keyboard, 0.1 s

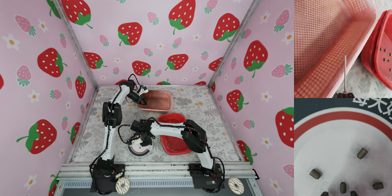R -35 852 289, -20 98 -4, -33 -3 95, 22. L -13 758 558, 75 65 -15, 45 -65 -61, 4. Camera 878, 0 77 63, 100 0 0

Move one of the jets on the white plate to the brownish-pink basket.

R> d1 f1 x1 L> x4
